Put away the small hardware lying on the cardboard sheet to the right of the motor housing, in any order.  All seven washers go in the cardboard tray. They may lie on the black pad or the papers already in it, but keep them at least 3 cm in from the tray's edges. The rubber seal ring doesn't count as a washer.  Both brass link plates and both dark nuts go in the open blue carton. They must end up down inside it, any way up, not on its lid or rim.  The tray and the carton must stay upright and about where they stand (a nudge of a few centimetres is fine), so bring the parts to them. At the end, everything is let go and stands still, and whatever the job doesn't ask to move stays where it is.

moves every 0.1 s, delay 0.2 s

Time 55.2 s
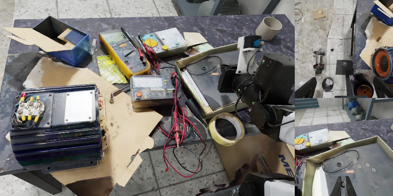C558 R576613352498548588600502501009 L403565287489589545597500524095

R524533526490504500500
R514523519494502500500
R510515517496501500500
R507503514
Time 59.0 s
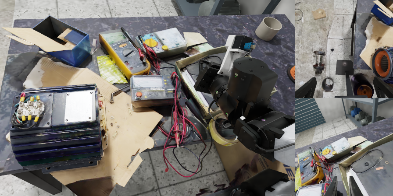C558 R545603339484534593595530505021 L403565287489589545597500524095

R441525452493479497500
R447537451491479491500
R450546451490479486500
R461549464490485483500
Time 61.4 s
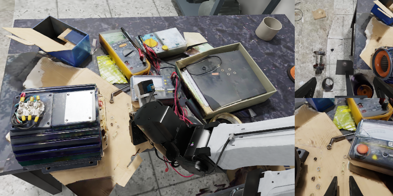C558 R507630316461562568591513540021 L403565287489589545597500524095

hold
hold
hold
hold
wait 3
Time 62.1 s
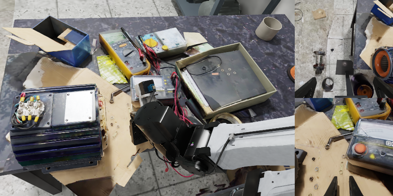C558 R508631317462562569591512539021 L403565287489589545597500524095

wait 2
R495500505
R490501509500501499500
R488505510
R491510509499501497500
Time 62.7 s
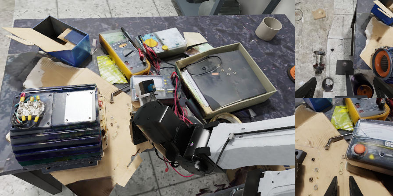C558 R507630317462562569591512539021 L403565287489589545597500524095

R498516505498501495500
R500517503498500495500
R503518500497500495500
R506518497496499494500
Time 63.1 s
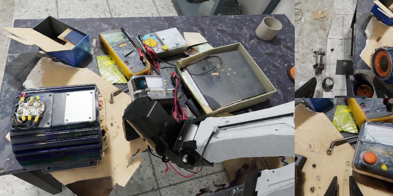C558 R504633319464564568592510538021 L403565287489589545597500524095

R505513497497499496486
R505512497497499496486
R505512497497499496493
R505511497497499497500
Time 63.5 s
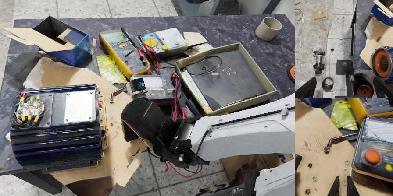C558 R504634319466565568592509538008 L403565287489589545597500524095

R505511497497499497500
R505511497497499497500
R502504498499499499500
R500497500501499501500
R504492496501499503500
R508487492502498504500
R511486490502498505500
R513488488502498504500
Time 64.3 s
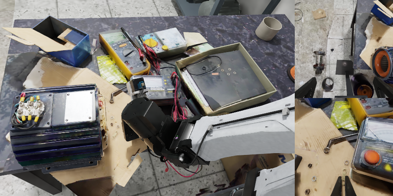C558 R504633319465564568592509538008 L403565287489589545597500524095

R509495491
R506500493
R504503495
R504504495
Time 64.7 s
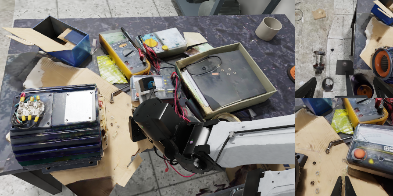C558 R507629318462561570591513538008 L403565287489589545597500524095

R504504495
R504504495
R504504495
R502502496
R499499497
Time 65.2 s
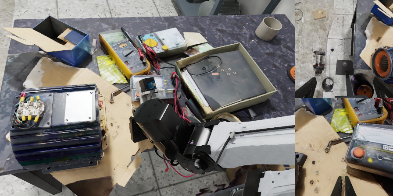C558 R508630317463562569592512538008 L403565287489589545597500524095

R498498499
R498499499
R498499499
R498498499
R499499499
R499499499
R499499499
R498498499
R498498499
R498499499
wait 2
R499492499502499503500
R500484499503499505500
R497469503505498508500
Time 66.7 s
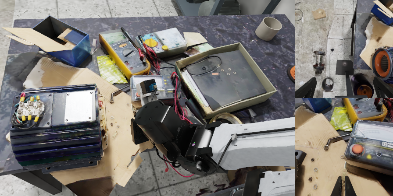C558 R509630317462562569591512539008 L403565287489589545597500524095

R493457509506496509500
R484454528504494503500
R474454545502492496500
R456460558499486490500
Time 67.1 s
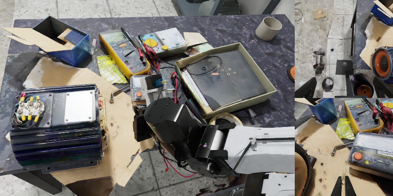C558 R508621317456555571589518541008 L403565287489589545597500524095

R445473557496479484500
R438492550494473481500
R435501546493469480500
R435503543494468483500
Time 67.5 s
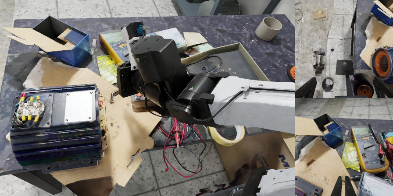C558 R494604338453555569586513549008 L403565287489589545597500524095

R435502543496468487500
R439502542498470491500
R441503541500472494500
R445509540502476497500
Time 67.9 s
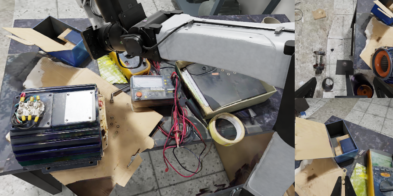C558 R469600359443563553569503572008 L403565287489589545597500524095

R447515539504479499500
R456532534503485500500
R463545530501490500500
R478556518498494497500
